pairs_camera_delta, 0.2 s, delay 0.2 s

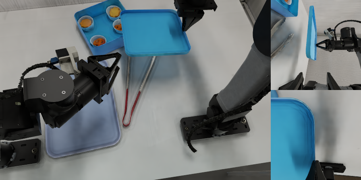R 147 -186 567, -8 52 85, 99 -7 14, 2. L -48 -64 463, 60 -60 52, 16 -54 -82, 42. Camera 597, 0 -40 -92

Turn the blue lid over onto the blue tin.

R: position x=-8 y=+1 z=-11 rotation rx=-1.3 ry=-2.2 rz=+0.8 grip=-2 | L: position x=-4 y=-3 z=-1 rotation rx=+0.2 ry=+1.3 rz=-2.2 grip=-1
